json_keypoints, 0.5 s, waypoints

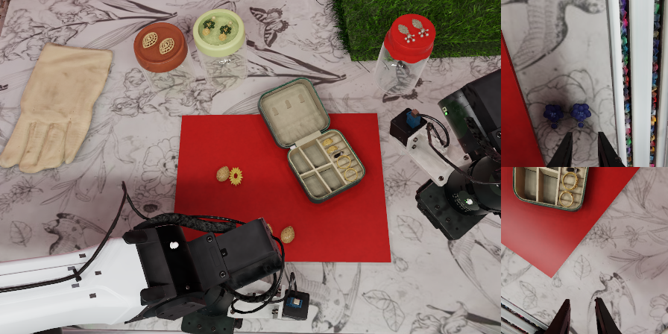R 203 -197 112, 19 16 -97, 64 -77 0, 26. L 81 68 39, -2 -18 -98, -99 15 -1, 25. Camera -1 4 720, 39 6 -92, 2 -100 -6
{"right": {"points": [181.2, -215.5, 228.5, 188.9, -179.0, 112.1, 217.8, -214.2, 112.0]}, "left": {"points": [83.5, 90.0, 156.8, 59.4, 71.4, 38.6, 103.4, 64.6, 39.1]}}

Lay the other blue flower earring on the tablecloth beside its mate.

{"right": {"points": [181.3, -215.5, 228.5, 188.9, -179.0, 112.2, 217.8, -214.2, 112.0]}, "left": {"points": [114.1, 156.3, 207.9, 97.2, 127.9, 90.4, 140.9, 134.2, 90.9]}}
